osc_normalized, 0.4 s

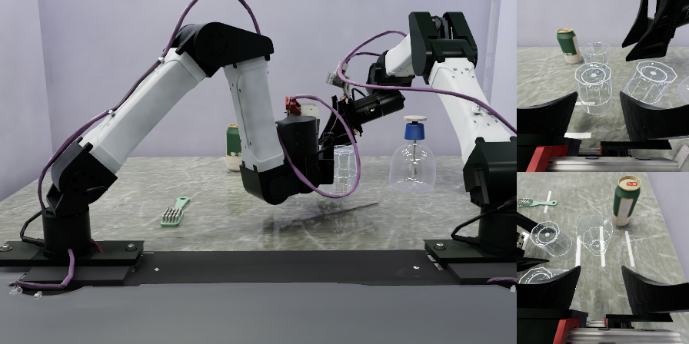R 508 -120 86, 4 93 -36, 100 -4 -1, 86. L 362 -41 58, 100 1 5, 1 -100 0, 86. Camera -705 46 303, 97 -1 -23, -1 -100 0

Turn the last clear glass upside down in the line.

[-0.012, 0.006, -0.044, 0.012, -0.004, 0.013, -0.99, -0.061, 0.006, -0.020, 0.019, 0.015, 0.006, -1.00]
